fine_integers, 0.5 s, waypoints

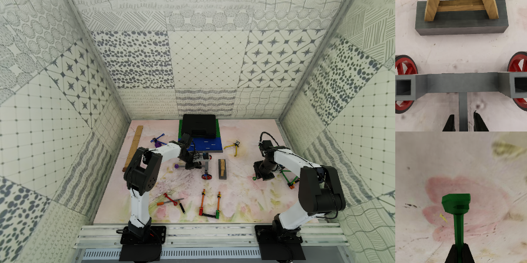R 262 -277 47, -3 8 -100, -97 -24 1, 6. L 337 46 39, -3 -60 -80, -100 6 0, 19. Camera -99 53 877, 64 0 -77, -1 -100 -1
26172,-27719,4708,-24384,19018,1099,639,33740,4562,3905,17894,-19026,5978,1924

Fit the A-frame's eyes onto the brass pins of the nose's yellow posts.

28024,-28428,3308,-21720,21445,750,0,33733,4574,3889,17907,-19028,5967,1884
